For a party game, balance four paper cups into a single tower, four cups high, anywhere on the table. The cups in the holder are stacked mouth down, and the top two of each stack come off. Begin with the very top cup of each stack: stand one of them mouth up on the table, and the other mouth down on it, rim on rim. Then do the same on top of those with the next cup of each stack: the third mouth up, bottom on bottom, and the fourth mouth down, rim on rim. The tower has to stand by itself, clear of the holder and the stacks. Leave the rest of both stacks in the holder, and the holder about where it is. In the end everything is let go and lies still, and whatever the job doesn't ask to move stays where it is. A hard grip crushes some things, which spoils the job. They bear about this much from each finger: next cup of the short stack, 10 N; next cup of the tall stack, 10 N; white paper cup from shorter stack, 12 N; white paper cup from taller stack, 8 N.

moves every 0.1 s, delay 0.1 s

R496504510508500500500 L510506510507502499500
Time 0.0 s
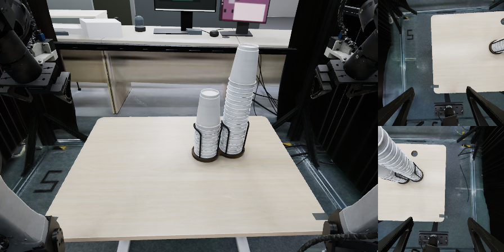C534 R592564383498587549600500506093 L416566374498589545600501503093

R492508520516499501500 L519512520514504499500
R487509526522499502500 L529513526519506497500
R484500530526498502500 L534505532523507497500
R484492531526498503500 L531496533524506496500
R483489531526498503500 L534495533524506495500
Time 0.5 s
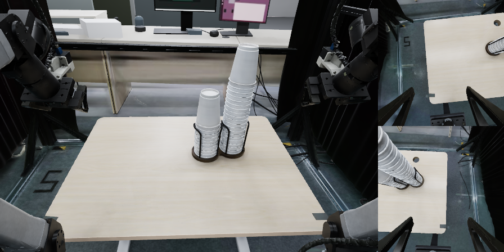C534 R588572388496578563600499507093 L426575380504583556600499494093

R482489530525498504500 L536495531523506494500
R481490528524498504500 L540495530522507493500
R481487526525498505500 L540492529522507493500
R481485525525498505500 L541490528522507493500
R481483523525498505500 L542490526522507493500
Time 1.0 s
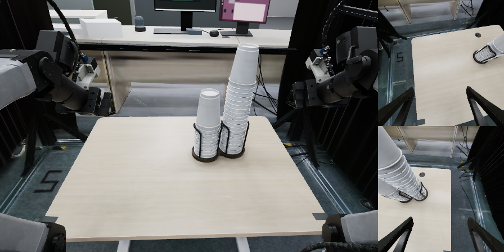C534 R582575395491563577599501510093 L440580387514572568599496483093

R486481519520499504500 L530486520518505494500
R486480517520499504500 L529484519518504494500
R485479516521499504500 L533484520518505494500
R482482515522498504500 L540489519518506493500
R487482512518499504500 L532489515515505494500
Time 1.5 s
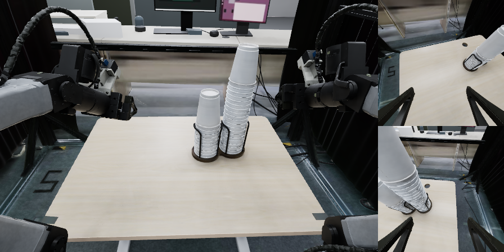C534 R575575401486547587599503515093 L454582393526559577596494472093

R487478512519499504500 L531490517515504494500
R485475511521498505500 L534489517516505493500
R481477510522497505500 L542491517516507493500
R486479507518498504500 L533491513513505494500
R487474507520499505500 L532487514514505493500
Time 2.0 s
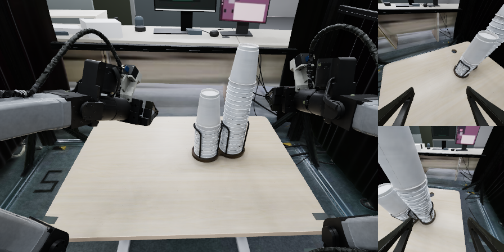C534 R568574404480530593598504520093 L470585397538547580591493460093

R485473507521499505500 L535486513516505492500
R482475507522498506500 L542490513516507492500
R481475506522497506500 L547493511516508492500
R481474506523497507500 L545489512518507491500
R483473505522497506500 L540485511518506491500
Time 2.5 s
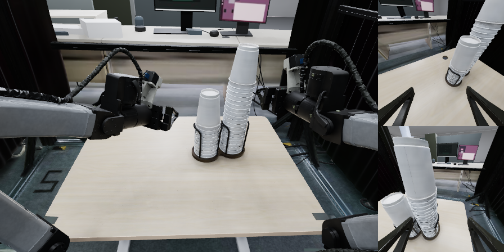C534 R561571407475510596597504525093 L486588400549534580586494450093

R483472503522497507500 L538484509519506490500
R485471501522498507500 L533483508518505490500
R486473499520498506500 L530484506517505491500
R490477499517499505500 L522483505515503492500
R492478498516499505500 L518484503515503492500
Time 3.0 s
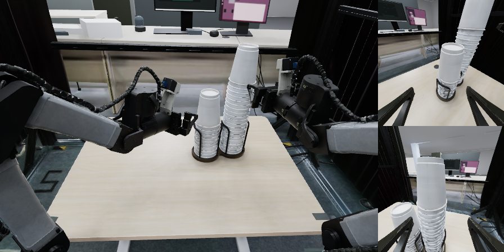C534 R555568408471492595595504530093 L498589403557521580582494443093

R493481497515499505500 L515486502514502493500
R493484497514499504500 L513490501513502494500
R493486496512499504500 L512491500511502494500
R494486496512499504500 L510490500511502494500
R496487496510499503500 L508489500509501495500
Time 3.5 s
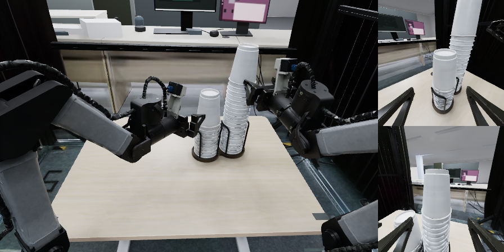C534 R552564409469477592594504533093 L504589403560507579580496440093

R495489496512499503500 L505490500507501497500
R493491495514499504500 L503490499505501498500
R492493495514498504500 L502492499504500499500
R495492494511499503500 L502494499503500499500
R500486493509500503500 L502495499503500499500
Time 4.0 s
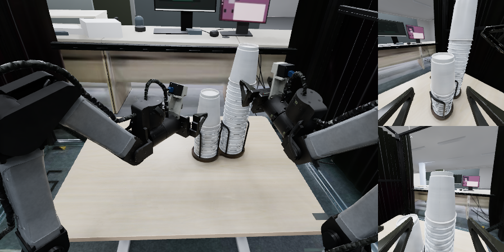C534 R549565409468468589594504535093 L505587403561503579579497439093

R500485492507500502500 L501496500
R500491495505500501500 L500498500
R499494496503500501500
R500497497
L500502500
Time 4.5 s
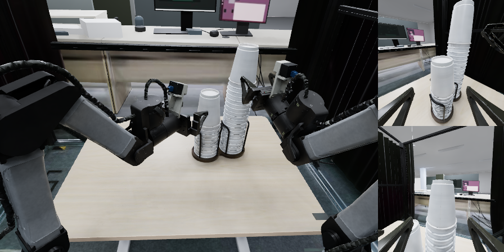C534 R549561407469461587593503535093 L505586403561500579579498439093

L500502500
hold
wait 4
R498502512 L511504510
R497504522501500502500 L521506519498501501500
R496503524 L522503520
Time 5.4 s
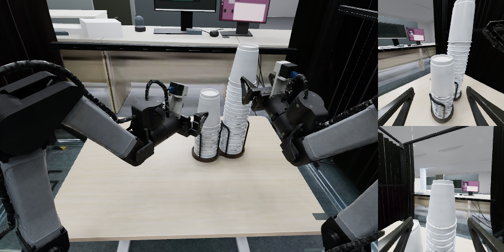C534 R549563409469462587594504535093 L507589405561503579579498439093

R494497526503500502500 L521493522
R495489523505500503500 L517489520
R495486523507500504500 L517492521
R496491519505500503500 L513496516
R497493516504500503500 L511497513
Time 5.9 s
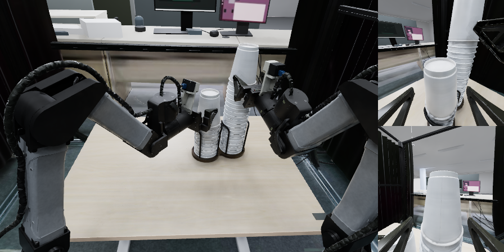C534 R546564418469460587594504535093 L514588412562502579579498438093

R498492513504500502500 L509496512
R499491513503500502500 L509495512
R499494513503500502500 L509495511
R499495512 L508495510
R498497513 L508495510
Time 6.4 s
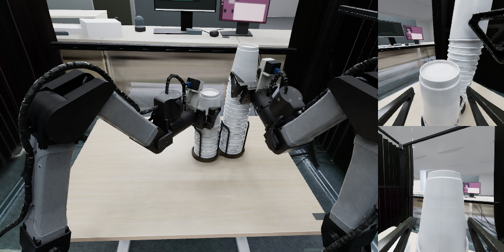C534 R544563422470457585594504535093 L517589416562503579579498438093

R498497513 L508494510
R499496511 L507495509
R500497509 L505495506
R501498506 L503495504
R501498506 L502495503
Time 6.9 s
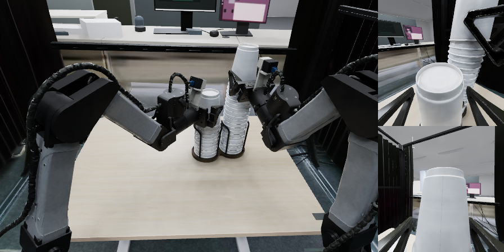C534 R543563424470457585594504535093 L518589418562503579579498438093

R501498506 L502494503
R501498506 L502494503
R501498505 L502495503
R501499502 L502497502
hold
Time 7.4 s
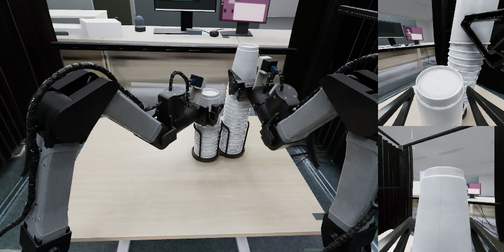C534 R543562425470456585594504535093 L519587419562502579579498438093

hold
hold
hold
hold
hold
R500500500501500500487 L500499500500500499475
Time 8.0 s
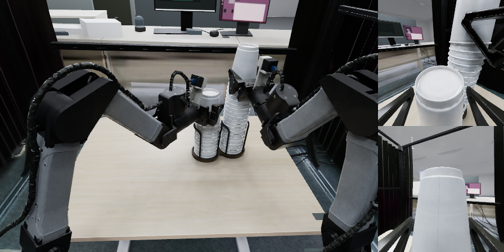C534 R543562425470456585594505535093 L519588419562503579579498438093

R500500500501500500487 L500499500500500499475
R500500500500500500493 L500499500500500499486
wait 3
R500495500 L500494500
R500491500 L500490500
R501481501 L499480501
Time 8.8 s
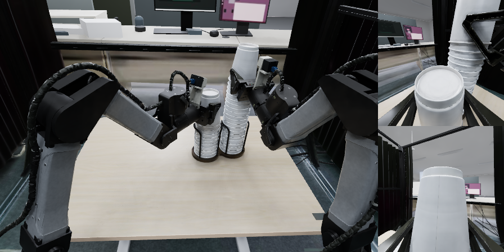C534 R543562426470456585594505535083 L519588419562503579579497438071

R501470500 L499471500
R502457498 L498457500
R503449497 L497444498
R502450498 L496434498
R502453500 L495434497
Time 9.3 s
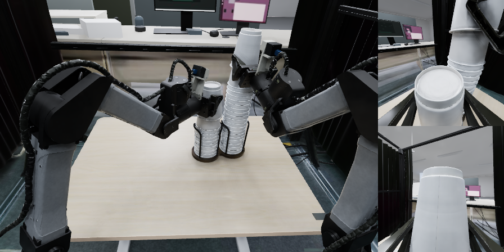C534 R544549426471454584594505535083 L520579420562504579579497439071

R500462501497499499500 L495445497
R500468502496499499500 L495456496
R500477501496499499500 L495469496
R500482500497499499500 L494475495
R500488498 L494481495
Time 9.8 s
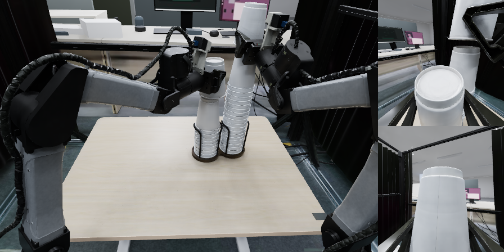C534 R544534427471455584594505535083 L521562421562502579579497438071

R500492497 L494483494
R500492495 L494483494
R501491494 L494481494
R501489493 L494479494
R501488493 L493478494503500498500
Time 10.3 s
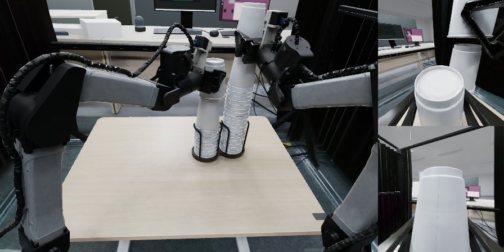C534 R544535428471458586594505535083 L521563421562506579579497439071

R501489493 L494480495503500498500
R501492495 L497486497
R500496498 L499496499
L501503501
L500505501
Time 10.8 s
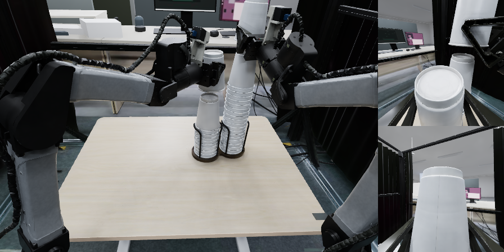C534 R544532426470455584593505535083 L519556419562501579579497438071

R500502501 L501505501
R500502501 L501504501
R500502501 L501504501
R500502501 L500504501
R500502501 L500504501
R500502501 L501504501
R500502501 L501504501
R500502501 L501503501
R500498497495499504500 L496496493499503501500
R501493492491497509500 L491487486499505501500
R502488486487495513500 L484482474499510502500
R503481480485495516500 L476476464500513501500
R501484483487496514500 L478481466500512501500
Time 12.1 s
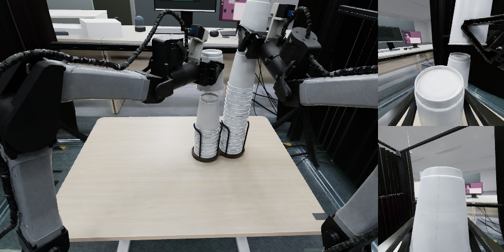C534 R546529423471461587591517538083 L516552415566503575575496434071

R499491482484495514500 L480495465499514502500
R498499482480495515500 L482510463498516504500
R497504487482496511500 L487518472497513505500
R498502482482496512500 L486519470498513504500
R500504479481497513500 L486519468500514503500
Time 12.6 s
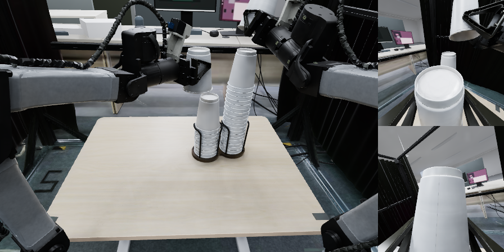C534 R545523416471470591585536539083 L508551405575505566567496425071

R499507483484497510500 L487519471500512503500
R500509480483497511500 L486517471502513501500
R500513479482497511500 L486517470503513500500
R499515481483497510500 L487518472503512500500
R500518478483498510500 L487518472503512500500
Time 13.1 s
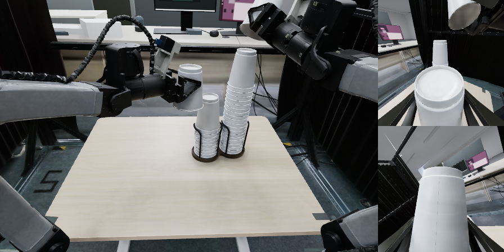C534 R546524408469485594577554534083 L502561395582510556557495418071

R501522478482498511500 L487518470504513500500
R500522480483498509500 L488517473504512500500
R501528480482498510500 L488520472504512499500
R500535479481498510500 L488521471505513499500
R499534482483498508500 L489520473504511499500
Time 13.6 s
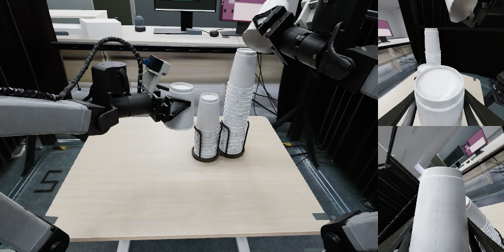C534 R546530398466500594566571524083 L496573386588512545546494411071

R499541481480498508500 L488520473505511499500
R499545480478497509500 L488520471505512499500
R498542484481497507500 L490517476505510499500
R497545482480497508500 L490518476505510499500
R494547480478496509500 L491518475505510499500
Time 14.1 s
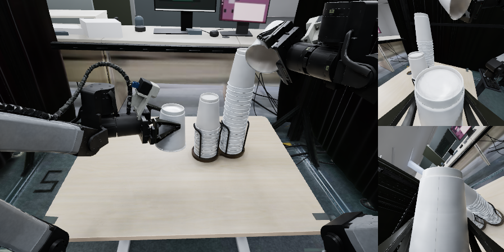C534 R548540391464515592557582509083 L492582378592512536537494407071

R494540484482496507500 L492515479504509499500
R493542483480496508500 L493513480504508500500
R493544481479496509500 L494510481505508499500
R492551479475495510500 L494510484504506500500
R491553478473495510500 L496506488503505500500
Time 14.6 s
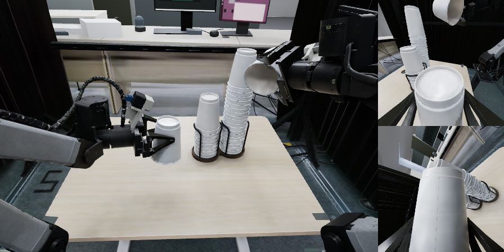C534 R547554384458532585547588490083 L489589372595512530531494405071

R490552480472495511500 L499500492503503499500
R489552482472495511500 L499499494503503499500
R489551483472495511500 L499500494502502499500
R487549484472495511500 L499501494
R486548485472495511500 L499502495
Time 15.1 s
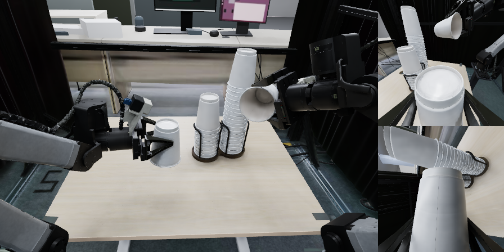C534 R544568378449549571537587467083 L489589371595511528529496404071

R485547486472495511500 L499500497
R484547487472495511500
R484544487472495511500
R483543487472495511500
R483541487472495511500
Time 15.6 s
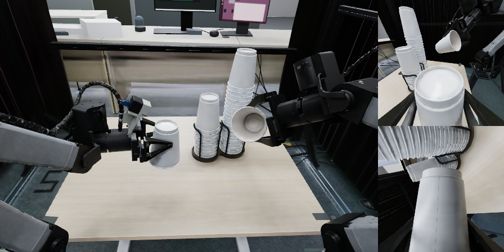C534 R539584374438563548527574438083 L488589370596510527527497404071

R483541486472495511500
R483539486473495512500
R483538486473495512500
R483535487474495513500
R483533488475495513500
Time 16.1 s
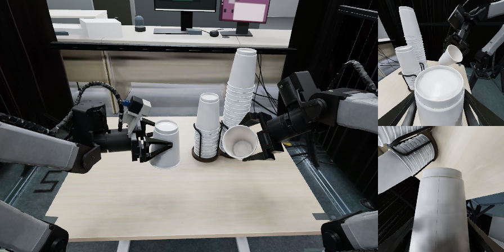C534 R534598370429567522521551417083 L488589370596510527527497404071

R483532487475495513500
R483531486475495513500
R484529486474495514500
R486528485474496514500
R487525485475496513500
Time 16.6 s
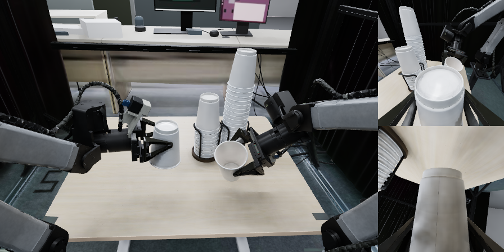C534 R529610368420560499519525405083 L488589370596510527527497404071

R490518485481497511500
R492515486483497509500
R494513487485498508500
R495514487485498507500
R497514487486498506500
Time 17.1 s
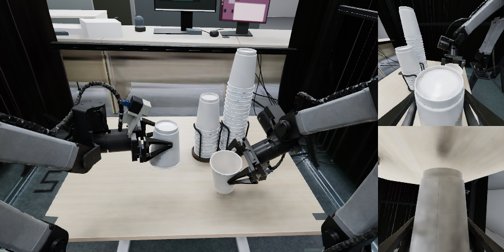C534 R526615366415552488519510402083 L488589370596510527527497404071

R498513488489498505500
R499513489492499504500
R500514489494499503500
R501514490494499502500
R501512491495499501500
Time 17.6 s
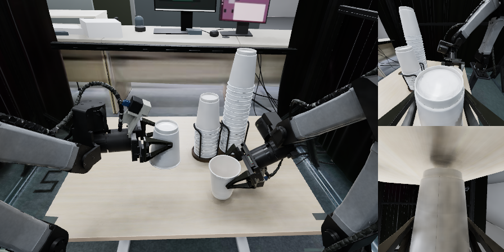C534 R525619365413548485519504402083 L488589370596510527527497404071

R501509491495499501500
R501507490495499501500
R501507489494499501500
R501507489494499501500
R501507488494499501500
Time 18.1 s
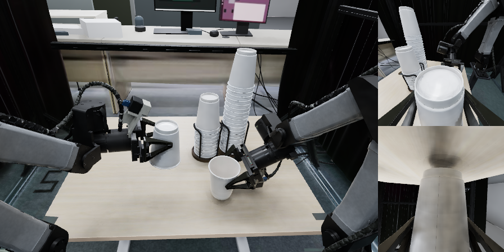C534 R525620365413547485519504402083 L488589370596510527527497404071

R501506490495499500500
R500503494497499500500
R500501497
hold
hold
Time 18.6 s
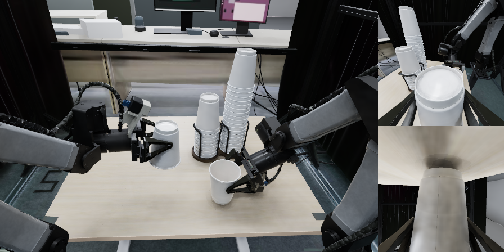C534 R526621363413546483519501402083 L488589370596510527527496404071

hold
hold
hold
hold
hold
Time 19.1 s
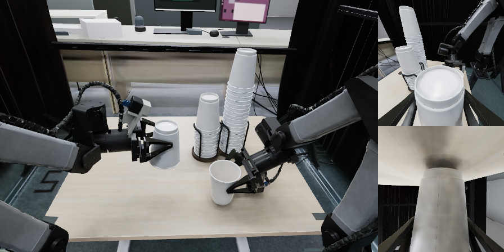C534 R526621363413546483519500402083 L488589370596510527528496404071

hold
R500502501500500501500
R500504501
R499505501
R499504501
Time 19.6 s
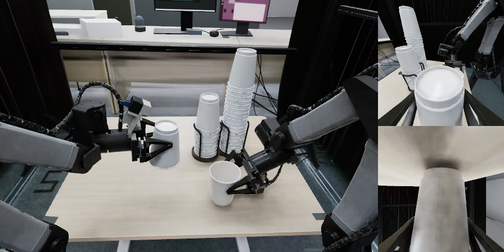C534 R526622362413546482520498402083 L488589370596510527528496404071

R499502502
R499501502
R500501502
R500501501
R500501501
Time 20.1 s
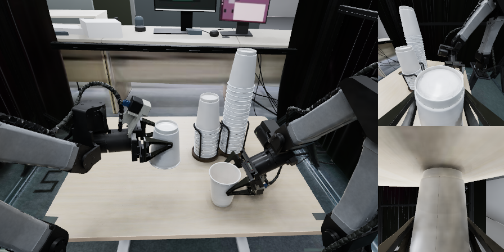C534 R526623363413546482520499402083 L488589370596510527528496404071

R500501501
hold
hold
hold
hold
hold
